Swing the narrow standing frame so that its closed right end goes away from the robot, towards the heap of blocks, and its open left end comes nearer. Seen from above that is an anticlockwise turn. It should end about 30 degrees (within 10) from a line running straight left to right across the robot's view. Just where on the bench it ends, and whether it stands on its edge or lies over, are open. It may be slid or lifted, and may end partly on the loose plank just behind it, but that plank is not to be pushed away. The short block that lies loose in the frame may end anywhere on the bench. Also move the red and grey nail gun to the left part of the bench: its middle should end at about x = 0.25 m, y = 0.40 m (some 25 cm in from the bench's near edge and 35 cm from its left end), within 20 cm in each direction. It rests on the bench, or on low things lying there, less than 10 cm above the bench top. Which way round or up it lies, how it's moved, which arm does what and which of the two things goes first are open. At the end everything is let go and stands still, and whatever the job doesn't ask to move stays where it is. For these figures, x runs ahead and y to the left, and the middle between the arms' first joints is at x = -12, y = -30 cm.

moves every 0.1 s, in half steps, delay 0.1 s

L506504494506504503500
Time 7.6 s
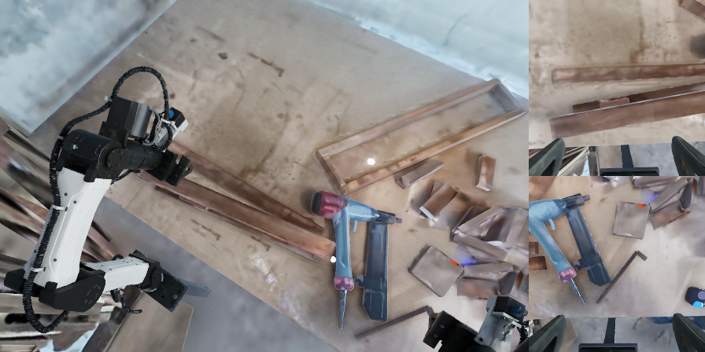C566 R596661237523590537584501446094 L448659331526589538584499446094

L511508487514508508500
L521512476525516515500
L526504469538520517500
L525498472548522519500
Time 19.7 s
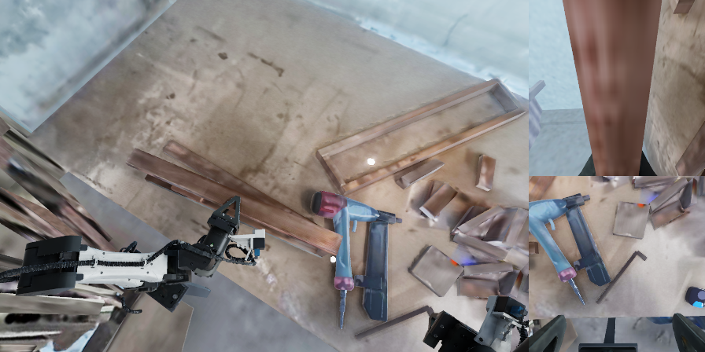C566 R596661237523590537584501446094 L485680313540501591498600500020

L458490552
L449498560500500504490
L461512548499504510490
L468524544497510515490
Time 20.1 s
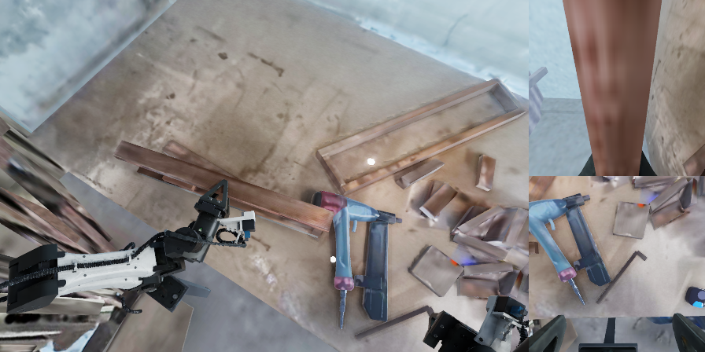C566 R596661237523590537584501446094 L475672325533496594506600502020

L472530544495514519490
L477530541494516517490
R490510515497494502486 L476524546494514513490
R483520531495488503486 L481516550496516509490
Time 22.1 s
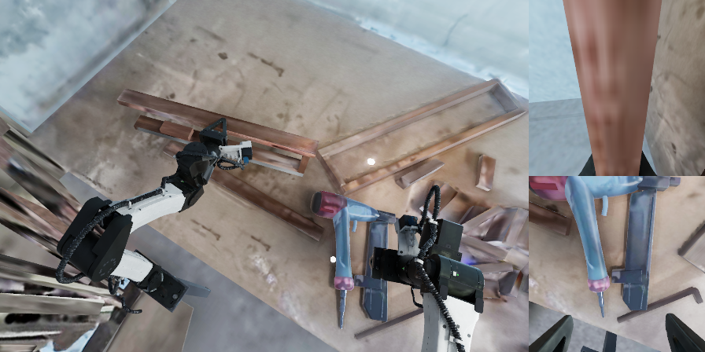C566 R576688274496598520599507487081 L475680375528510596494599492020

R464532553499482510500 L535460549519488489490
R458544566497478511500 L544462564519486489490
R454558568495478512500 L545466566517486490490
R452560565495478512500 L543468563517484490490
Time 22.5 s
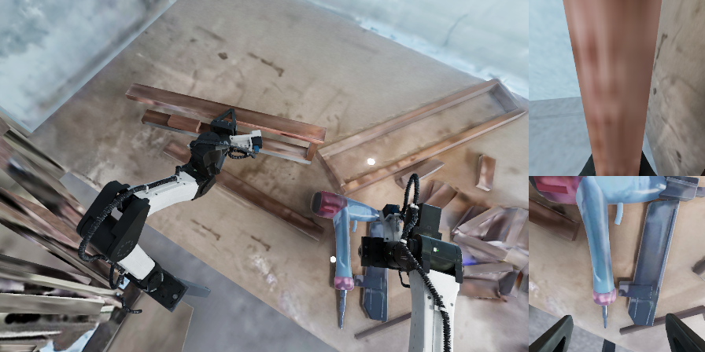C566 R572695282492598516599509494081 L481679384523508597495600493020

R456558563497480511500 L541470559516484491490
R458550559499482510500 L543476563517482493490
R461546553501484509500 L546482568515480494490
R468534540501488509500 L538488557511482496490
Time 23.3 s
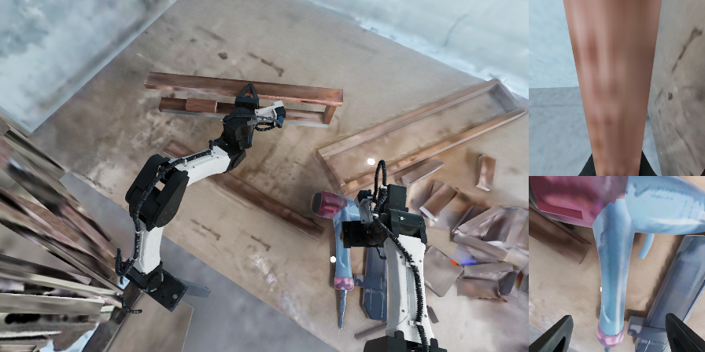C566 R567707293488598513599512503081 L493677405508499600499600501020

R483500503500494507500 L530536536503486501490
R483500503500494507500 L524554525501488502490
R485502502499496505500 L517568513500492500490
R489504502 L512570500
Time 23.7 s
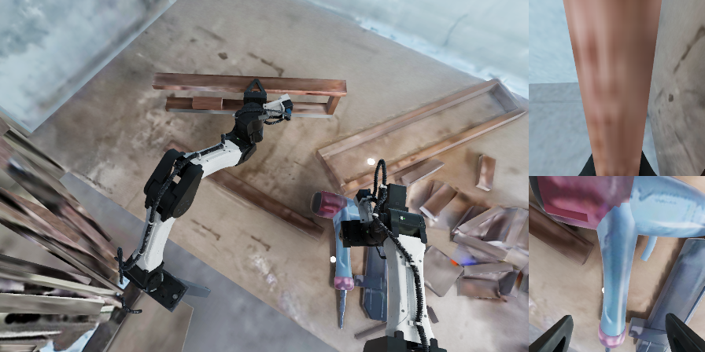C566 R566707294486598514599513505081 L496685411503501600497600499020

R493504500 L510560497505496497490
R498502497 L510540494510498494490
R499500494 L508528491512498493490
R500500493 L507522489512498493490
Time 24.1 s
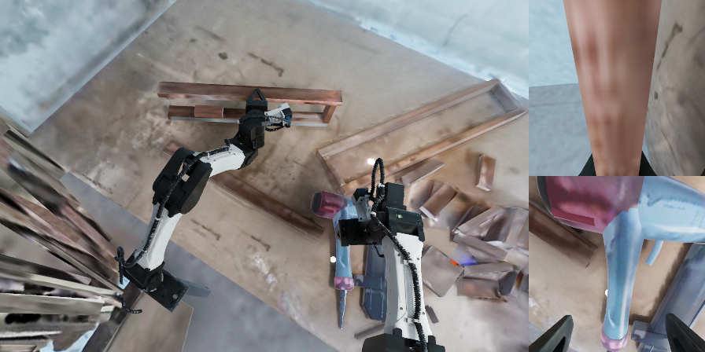C566 R565707295485598514599514506081 L496695412502503600495600497020

R500500493 L506526487511498491490
R500500493 L506534487510500494490
R501500495 L506544487507500496490
L506538487
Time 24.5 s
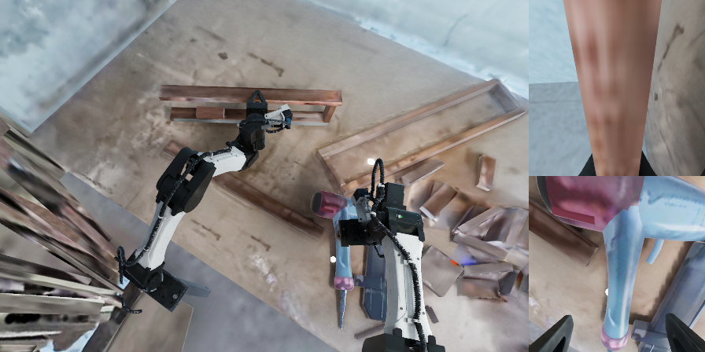C566 R565708294485598513599515506081 L497697412501500600497600500020

L505530485
L505532485502500499540
L505538485502500499540
L507546484500500500540
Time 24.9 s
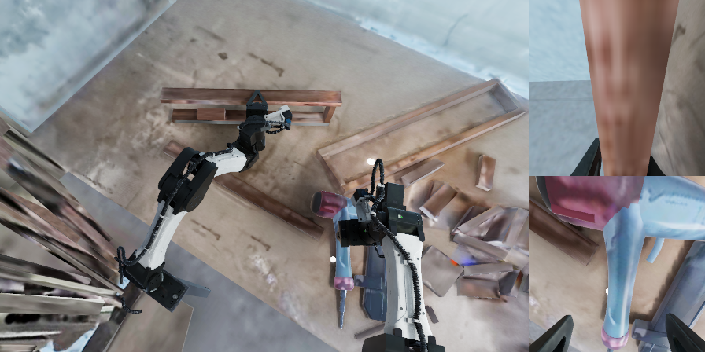C566 R565708294485598513599515506081 L496694412500494600501600506058

L508572486492502507537
L509580488491502508530
L510600490484502512514
L511616491479502515500
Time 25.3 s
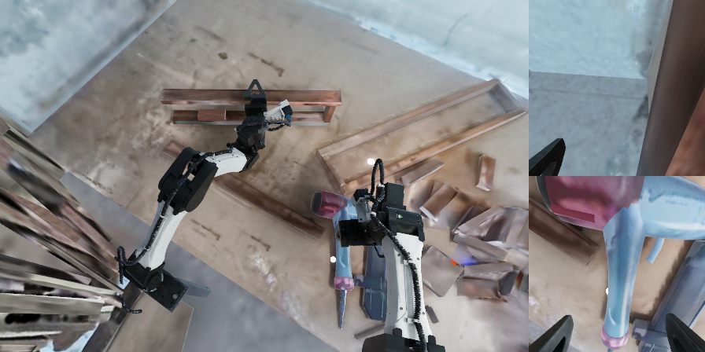C566 R564708294485598513599515506081 L496690411500488599505599512094

L511618491479502515500
L512618472477502516500
L511618452477502516500
L510618434475502517500
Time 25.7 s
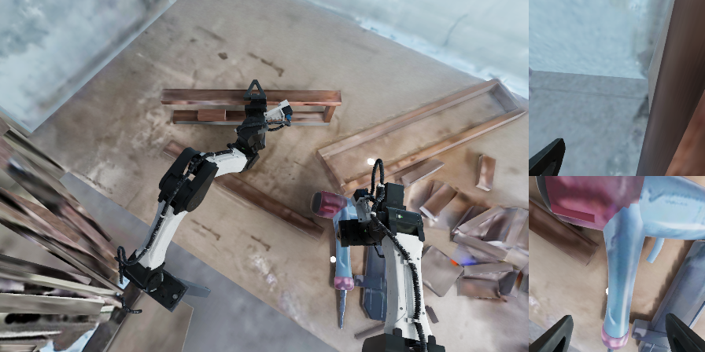C566 R564708294485598513599515506081 L496690410499486599506599514094

L511616420474502520500
L507604420471502522500
L498588429473500521500
L494584441473498521500
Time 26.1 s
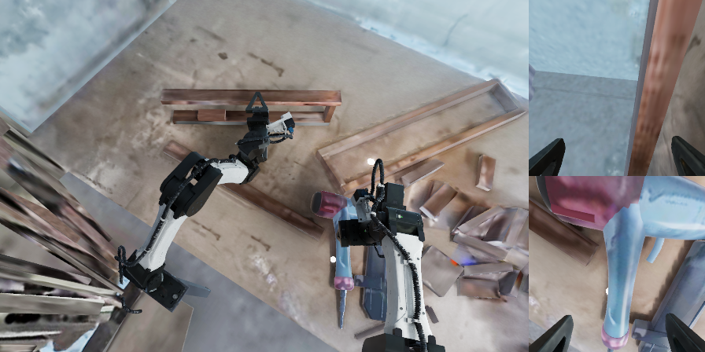C566 R564708294485598513599515506081 L498692400502485599508599514094

L492594458474498522500
L494606462470498524500
L495612464468498528500
L497612463466498529500
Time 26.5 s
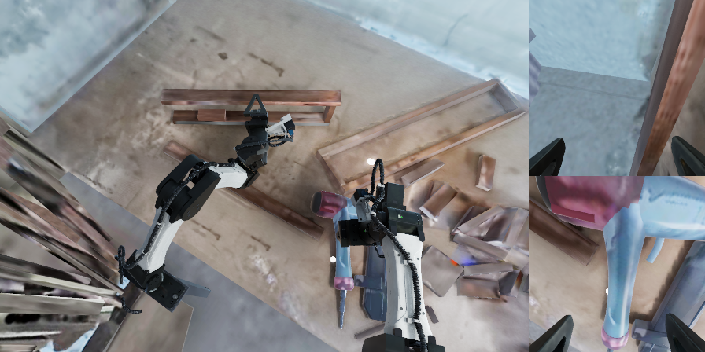C566 R564708294485598513599515506081 L497689396500483599510598517094

L499604463468500528500
L501602465468500528500
L499606466468500528500
L499610466469500530500
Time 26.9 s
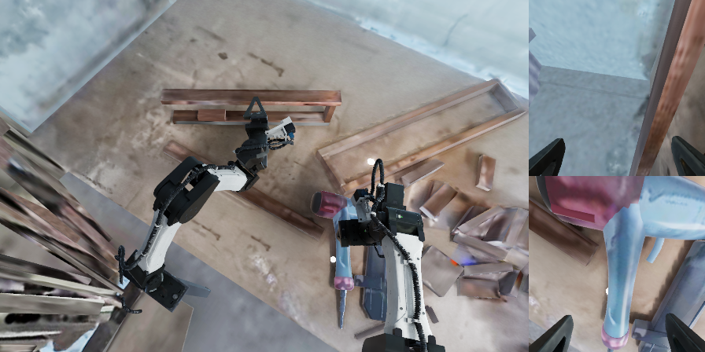C566 R564708294485598513599515506081 L497687393500483599511598517094

L499612470469500530500
L499614475469500530500
L498614480467500531500
L498614480467500531500
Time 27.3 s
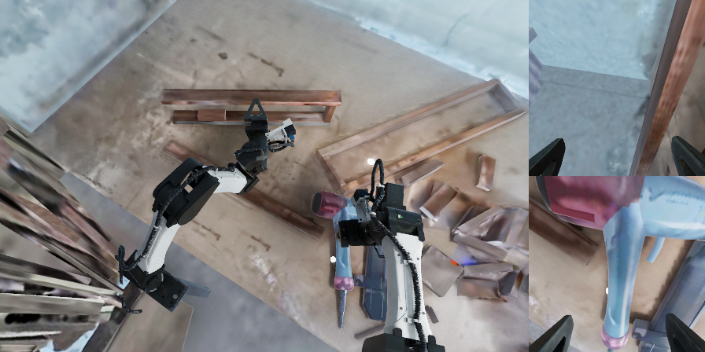C566 R564708294485598512599515505081 L497687391500483599511598517094

L499614482467500531500
L499616482467500531500
L501608486469500530500
L500592493473500525500
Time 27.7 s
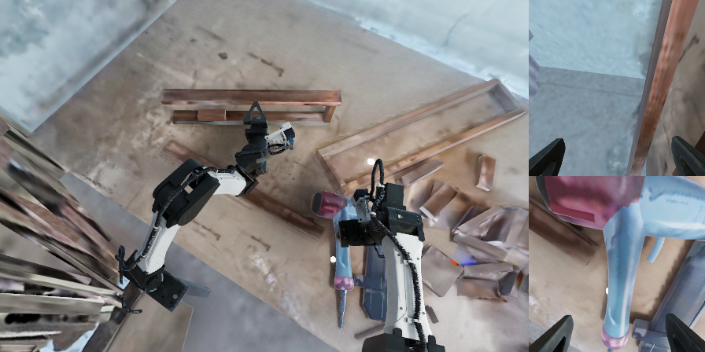C566 R564708294485598512599515505081 L497692389501487599507599513094

L499574498477500520500
L500558500482500517500
L501546502486500512500
L501534502489500509500
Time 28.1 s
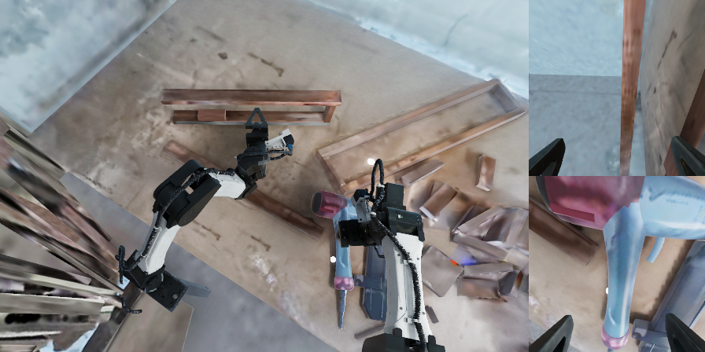C566 R564708294485598512599515505081 L497697389501494600501600506094

L501526502494500506500
L501518502
L500512500
L500512500
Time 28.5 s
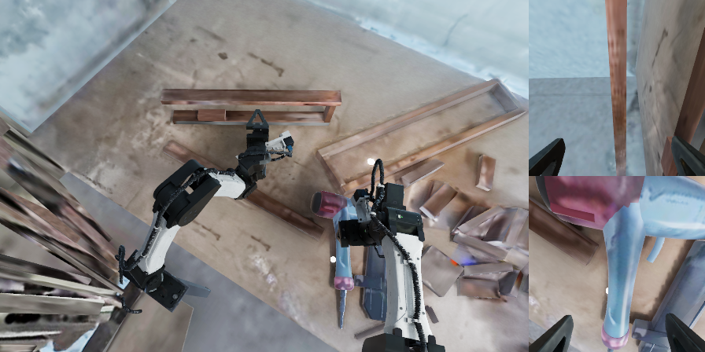C566 R564708294485598512599515505081 L497699389501496600499600504094

L500512500
L500510500
L500506500
hold
hold
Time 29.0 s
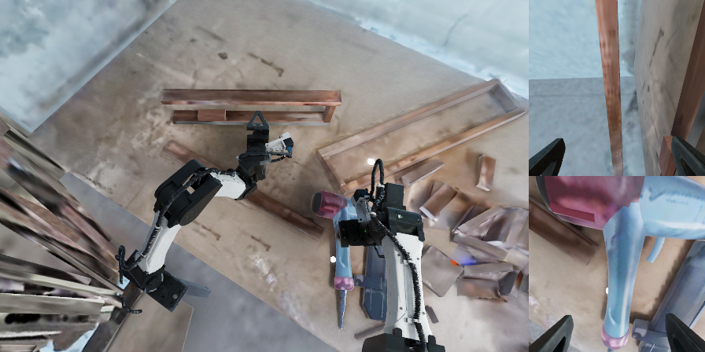C566 R564708294485598512599515505081 L497701389501497600498600503094

hold
hold
hold
hold
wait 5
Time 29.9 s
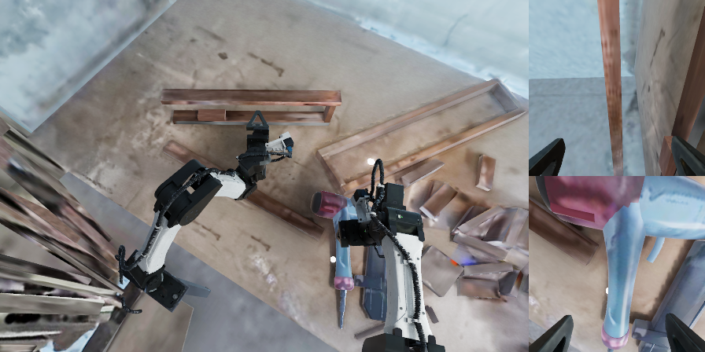C566 R564708294485598512599515505081 L497700389501497600498600503094

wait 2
R497520502
R493544504
R492564507502502499500
R494568517508504498500
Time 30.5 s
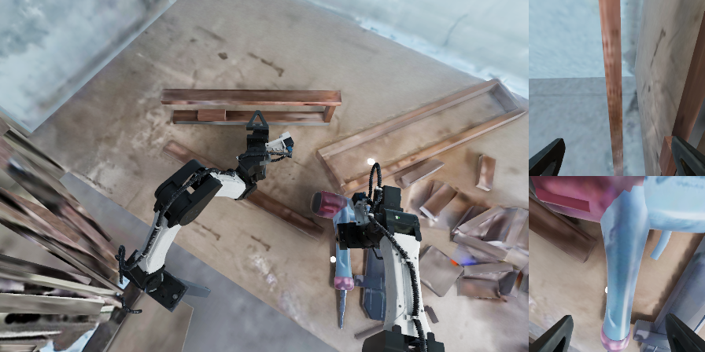C566 R564714291484598508599516505081 L497700389501497600498600503094

R494544526511502498500
R497536532512502497500
R498534533514502496500
R497544523510502497500
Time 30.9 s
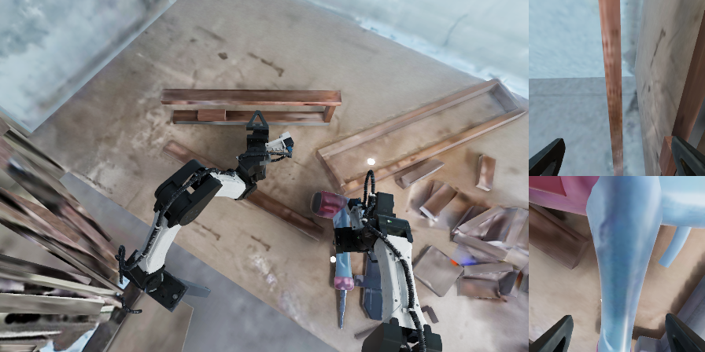C566 R564722292484598510599515505081 L497700389501497600498600503094

R495540519506502499500
R497532523506502499500
R497530523506502499500
R496534516
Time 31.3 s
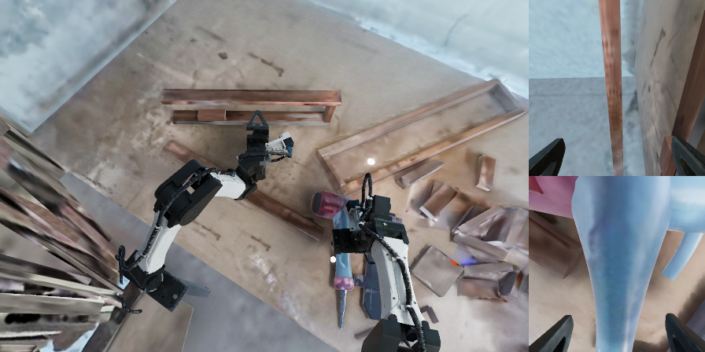C566 R564725293485598512599515505081 L497700389501497600498600503094

R495538512
R495538512
R495540512
R495542512
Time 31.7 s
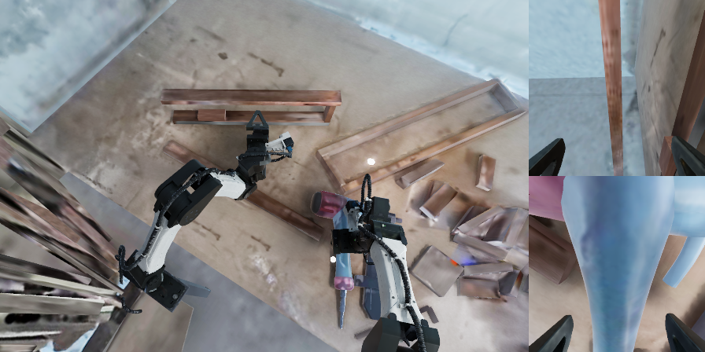C566 R564727293485598513599515505081 L497700389501497600498600503094

R496538509
R496536509
R495532507
R495532507
